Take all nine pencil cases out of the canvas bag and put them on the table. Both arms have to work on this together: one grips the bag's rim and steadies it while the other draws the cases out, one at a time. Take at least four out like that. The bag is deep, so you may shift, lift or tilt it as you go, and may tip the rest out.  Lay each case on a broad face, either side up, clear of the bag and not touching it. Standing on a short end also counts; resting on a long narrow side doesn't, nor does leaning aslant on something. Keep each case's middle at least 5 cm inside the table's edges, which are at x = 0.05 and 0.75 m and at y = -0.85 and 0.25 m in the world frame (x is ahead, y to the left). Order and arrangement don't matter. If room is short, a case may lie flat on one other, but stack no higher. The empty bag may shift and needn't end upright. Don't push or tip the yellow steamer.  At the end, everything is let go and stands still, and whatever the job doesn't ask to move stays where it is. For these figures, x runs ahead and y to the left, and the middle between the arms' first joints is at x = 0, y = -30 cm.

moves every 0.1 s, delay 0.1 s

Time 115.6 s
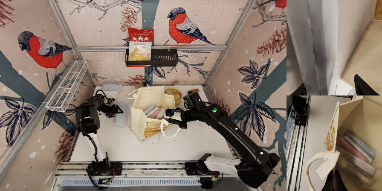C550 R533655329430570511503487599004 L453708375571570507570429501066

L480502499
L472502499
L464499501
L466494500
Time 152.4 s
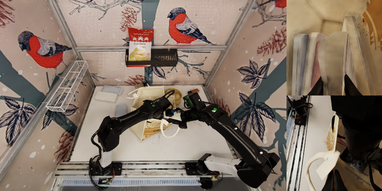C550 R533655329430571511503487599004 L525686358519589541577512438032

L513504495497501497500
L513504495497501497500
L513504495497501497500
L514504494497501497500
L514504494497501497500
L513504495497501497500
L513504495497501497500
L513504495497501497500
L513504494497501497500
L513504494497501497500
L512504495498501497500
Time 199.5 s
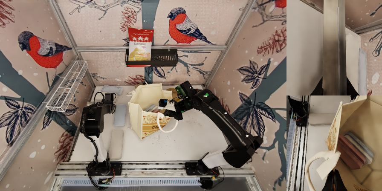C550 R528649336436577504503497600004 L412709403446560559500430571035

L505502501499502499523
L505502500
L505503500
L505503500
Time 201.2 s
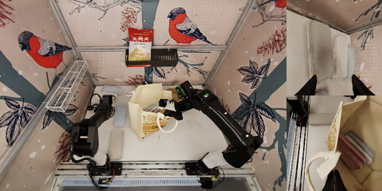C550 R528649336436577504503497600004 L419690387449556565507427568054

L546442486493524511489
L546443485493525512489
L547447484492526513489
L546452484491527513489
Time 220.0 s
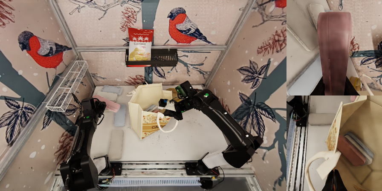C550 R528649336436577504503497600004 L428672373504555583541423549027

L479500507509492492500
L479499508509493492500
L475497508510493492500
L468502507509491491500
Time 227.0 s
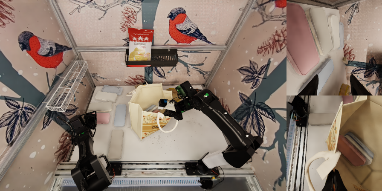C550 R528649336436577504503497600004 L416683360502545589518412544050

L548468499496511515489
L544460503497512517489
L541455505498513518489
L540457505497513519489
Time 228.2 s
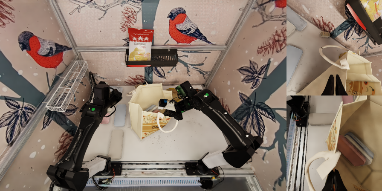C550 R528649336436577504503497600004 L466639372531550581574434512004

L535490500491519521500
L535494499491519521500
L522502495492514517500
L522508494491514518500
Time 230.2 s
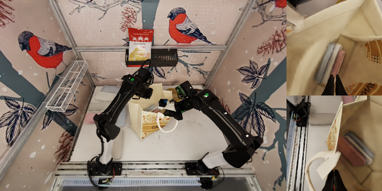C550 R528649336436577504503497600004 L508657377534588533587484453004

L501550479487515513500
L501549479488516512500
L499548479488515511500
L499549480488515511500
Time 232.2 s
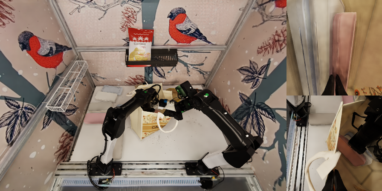C550 R528649336436577504503497600004 L509698365514599501567491426004

L510497476495501502500
L506490479494500502500
L501482483494499502500
L498474486494498503500
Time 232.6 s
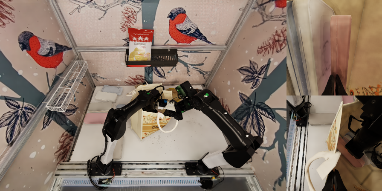C550 R528649336436577504503497600004 L513696362515599502565492425004

L495484487492498505539
L492500484489499507539
L490514482486500509521
L490519482485500509500
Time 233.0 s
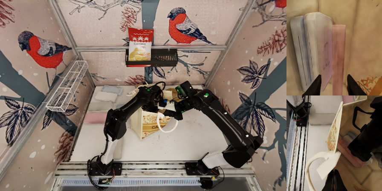C550 R528649336436577504503497600004 L515689363516599502566491425042

L492515485486500508500
L492509486489500506500
L492504486491500505500
L492501485492500504500
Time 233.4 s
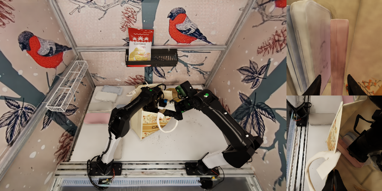C550 R528649336436577504503497600004 L515694362512599496566489426042

L493501487493500504500
L493501488494500504500
L493501488494500504500
L493502488494500504500
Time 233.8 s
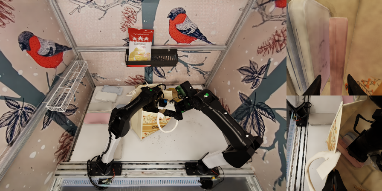C550 R528649336436577504503497600004 L515694361512599494566488426042

L493502488494500504500
L493502488494500504500
L493502488494500504500
L493502488494500504500
L493502490494500504500
L495502493496500503500
L497501496497500502500
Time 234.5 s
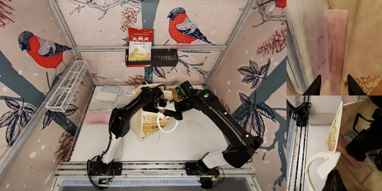C550 R528649336436577504503497600004 L514694360509599491566487426042

L498500497
L498500498
L499500497
L499500497
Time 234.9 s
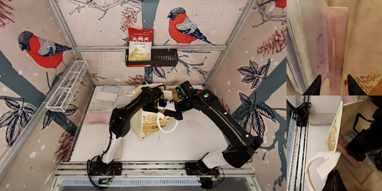C550 R528649336436577504503497600004 L513694359509599490566487426042

L499501498
L499501498
L499501498
L499501498
L499501498
L498501498
L499501498
L499500499
L499506496501501501500
L499512494502503502500
L498512494502503502500
L501506497504502500500
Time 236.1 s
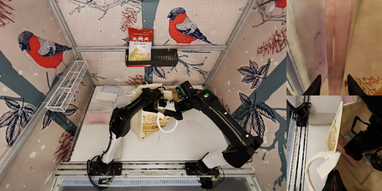C550 R528649336436577504503497600004 L512698357506599487566486427042

L503500501506502498500
L502499502505501498500
L501494502505501498500
L502493502506501498500
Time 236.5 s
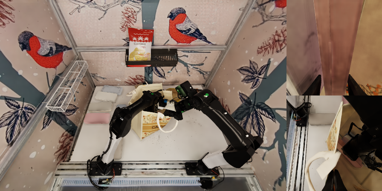C550 R528649336436577504503497600004 L513703356505599486566486426042

L501495501505501499500
L500497500505501499500
L501496501505501498500
L500495500504501499500
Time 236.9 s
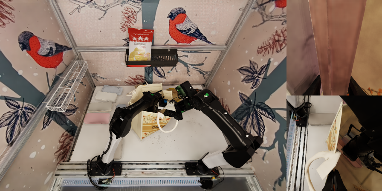C550 R528649336436577504503497600004 L513704356505599487566486426042

L501491501505501498500
L500490501505501499500
L500490500504501499500
L499490500504501499500
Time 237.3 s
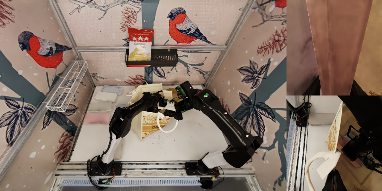C550 R528649336436577504503497600004 L513705357506599487565487426042

L499490500504501499495
L499490500504501499495
L499490499504501499490
L499490499504501499490
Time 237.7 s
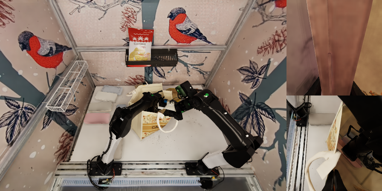C550 R528649336436577504503497600004 L513705357506599488565487426036

L500490500503501499490
L500491501503500499490
L500492501503500499490
L500491501503500499490
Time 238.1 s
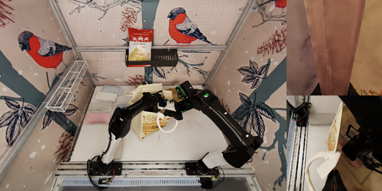C550 R528649336436577504503497600004 L513705356506599488565487425026

L500492501503500499495
L500492501503500499495
L500492501503500499495
L500492500503500500505
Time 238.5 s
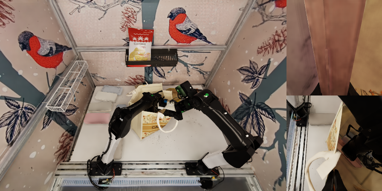C550 R528649336436577504503497600004 L513705356506599488565487425026

L499492500
L500492500
L500492501
L500492501
L500492501
L500492501
L500492501
L500492501
L500492501
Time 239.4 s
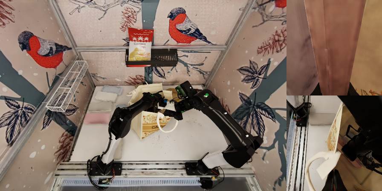C550 R528649336436577504503497600004 L513705356505599489565488425026

L501492501
L501494500
L501497500
hold
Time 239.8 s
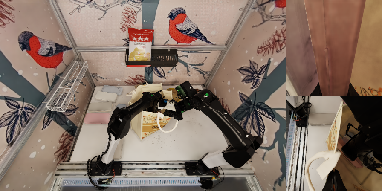C550 R528649336436577504503497600004 L513703357506599491565489425026

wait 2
L503488505501499495500
L507475511503499491500
L506461517505496485500
L507450521506493481500
L499446524504487481500
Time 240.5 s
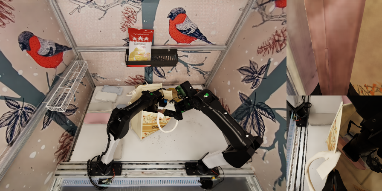C550 R528649336436577504503497600004 L514698358512599494565487425026

L497447526502483483500
L498449518500481487500
L498451508499481491500
L499451500500483493500
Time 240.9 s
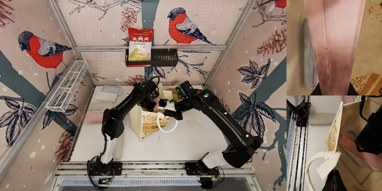C550 R528649336436577504503497600004 L512681367527596503574481436026

L498452498501485494500
L496451496504486493500
L495450495507487493500
L495450496511488492500
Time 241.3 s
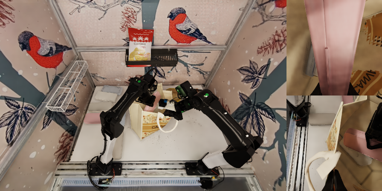C550 R528649336436577504503497600004 L512666367532594511582478446026

L498447499515488491500
L501446506518489489500
L504446514520489487500
L506448523522489486500
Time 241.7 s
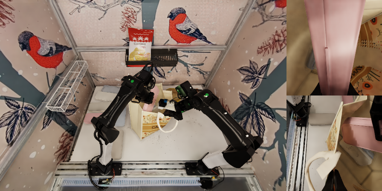C550 R528649336436577504503497600004 L509651363537589525585478452026

L507448529523488485500
L502444535524488483500
L496441539524487482500
L485439542524485482500
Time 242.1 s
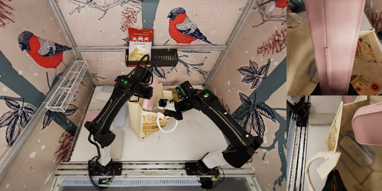C550 R528649336436577504503497600004 L509638367544579544587476456026

L474439545523482482500
L462440541521480482500
L455441535520479482500
L455450525517480483500
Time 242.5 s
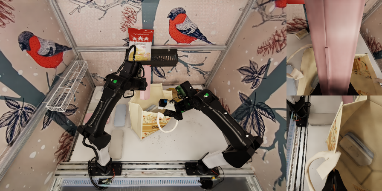C550 R528649336436577504503497600004 L500624376544564563590470467026

L458457519514482485500
L461463515513484486500
L475472516511489489500
L473480512509488490500
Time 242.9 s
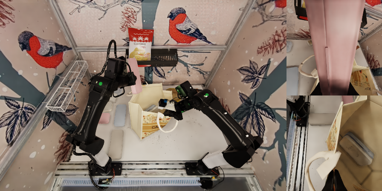C550 R528649336436577504503497600004 L485614378538554575590461482026

L470484509508488489500
L461486506508485488500
L470482508509489490500
L475484505509490489500
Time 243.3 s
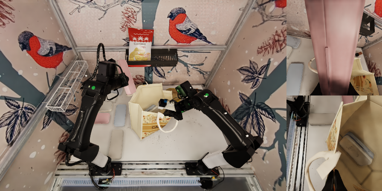C550 R528649336436577504503497600004 L473616377531552579589455495026

L475492504508490489500
L468503501505487488500
L475498504506490490500
L479497503507490489500
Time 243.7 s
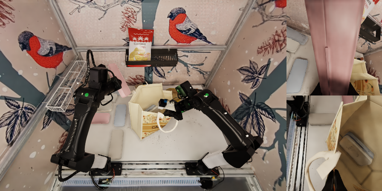C550 R528649336436577504503497600004 L463619373525552582586449507026

L480501502507490489500
L475510498505489488500
L480503502506491490500
L483503502507491490500
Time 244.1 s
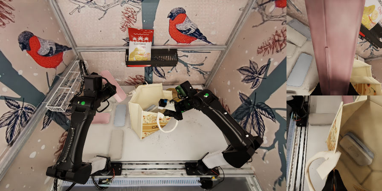C550 R528649336436577504503497600004 L455626368519553583580442518026

L484506502507491489500
L480515498505489488500
L484507502505491490500
L485506502506492490500
